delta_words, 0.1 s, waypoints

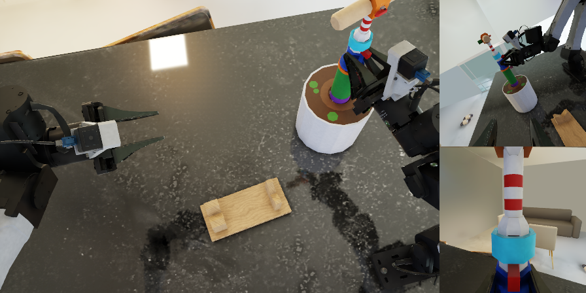R 190 552 393, -50 -20 84, 86 -1 51, 30. L -140 495 241, 97 10 23, 16 44 -88, 35. Camera 844, -8 92 38, 100 8 0

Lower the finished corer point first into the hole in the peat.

R right 1 down 5 tipaway 0 close 3 L down 1 tipaway 0 open 1
